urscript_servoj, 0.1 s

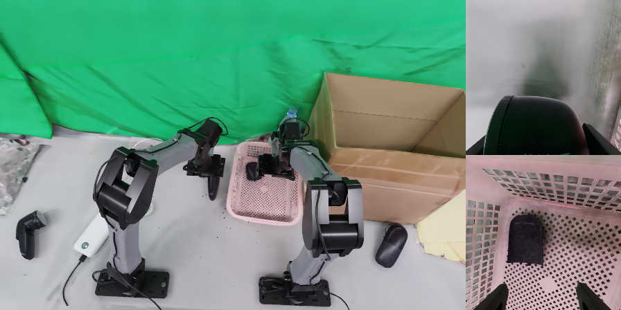R joints 4 98 65 -39 -13 3, 361 -157 72, 28 26 -92, 9 -96 -25, 69. L joints -27 111 78 -43 3 -23, 362 43 41, 17 -14 -98, -8 -99 13, 76. Camera -109 -40 877, 55 0 -84, 4 -100 2
servoj([0.0733, 1.7059, 1.1274, -0.6755, -0.2354, 0.0534]) # right
rq_move(63) # right
servoj([-0.4661, 1.9440, 1.3598, -0.7577, 0.0609, -0.4087]) # left
rq_move(43) # left

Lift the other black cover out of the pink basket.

rq_move(60) # right
servoj([-0.4630, 1.9607, 1.3457, -0.7569, -0.0049, -0.4207]) # left
rq_move(156) # left
